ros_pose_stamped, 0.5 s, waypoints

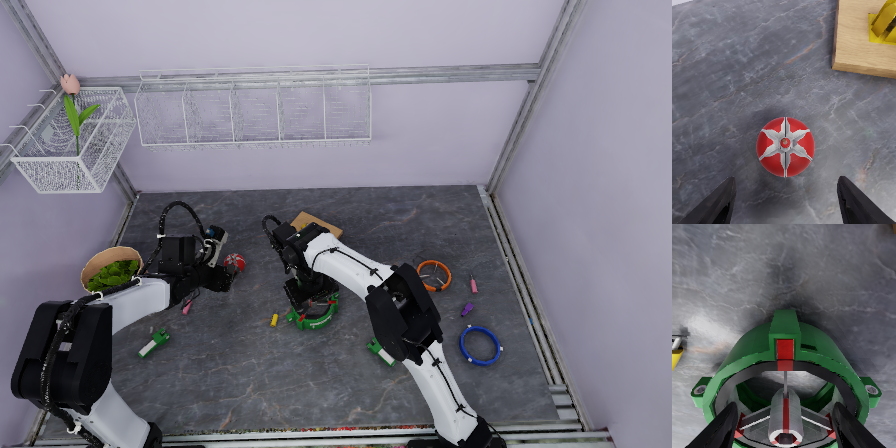R 333 -8 47, 1 1 -100, 47 -88 -1, 68. L 429 219 61, 65 -27 -71, -39 -92 0, 72. Camera -106 -60 888, 63 -1 -78, -2 -100 -1
right_pose: {position: {x: 0.3333, y: -0.0085, z: 0.0466}, orientation: {x: -0.971, y: -0.240, z: -0.004, w: 0.005}}
right_gripper: {position: 0.0680}
left_pose: {position: {x: 0.4292, y: 0.2193, z: 0.0612}, orientation: {x: 0.907, y: -0.184, z: 0.372, w: 0.074}}
left_gripper: {position: 0.0723}

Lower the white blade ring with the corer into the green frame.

right_pose: {position: {x: 0.3333, y: -0.0085, z: 0.0306}, orientation: {x: -0.971, y: -0.239, z: -0.002, w: 0.004}}
right_gripper: {position: 0.0760}
left_pose: {position: {x: 0.4295, y: 0.2188, z: 0.0616}, orientation: {x: 0.906, y: -0.183, z: 0.374, w: 0.072}}
left_gripper: {position: 0.0728}
